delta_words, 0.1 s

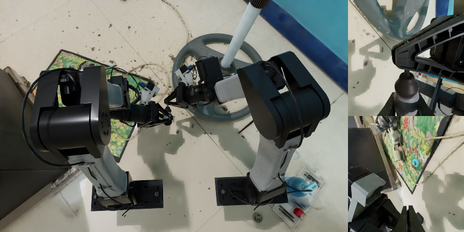R -14 686 247, -84 54 -2, 54 84 -1, 5. L -14 684 185, 84 55 0, 55 -84 3, 27. Camera 846, 1 96 27, 100 -1 0

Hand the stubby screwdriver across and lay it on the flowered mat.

R right 0 close 4 L right 2 up 2 away 1 tipright 1 close 7
